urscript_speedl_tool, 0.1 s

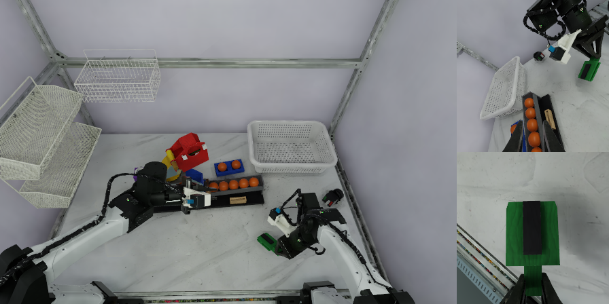R 177 810 274, -41 91 -1, 77 36 52, 16. L -37 641 383, 93 30 23, -2 64 -77, 19. Camera 891, 1 76 65, 100 -1 0

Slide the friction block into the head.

speedl(in_tool([0.000, 0.000, 0.000, 0.00, 0.00, 0.00]), a=5) # right
rq_move(255) # right
speedl(in_tool([-0.047, 0.091, 0.092, -0.10, 0.25, 0.27]), a=5) # left
rq_move(204) # left
